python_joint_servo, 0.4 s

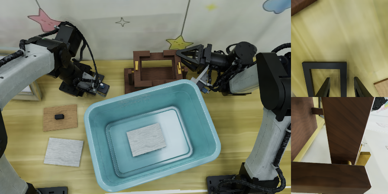R joints -1 129 50 82 -77 -92, 409 -154 102, 25 97 1, -8 1 100, 20. L joints -19 114 78 -52 13 97, 339 156 26, -4 -22 -97, -90 43 -6, 40. Camera 59 -5 726, 32 -5 -95, -6 -100 3
right.servo_j([-0.019, 2.257, 0.877, 1.437, -1.335, -1.598])
right.gripper.move(0.020)
left.servo_j([-0.324, 1.997, 1.360, -0.899, 0.225, 1.698])
left.gripper.move(0.040)

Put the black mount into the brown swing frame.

right.servo_j([-0.019, 2.237, 0.871, 1.416, -1.336, -1.645])
right.gripper.move(0.010)
left.servo_j([-0.325, 1.985, 1.383, -0.922, 0.170, 1.676])
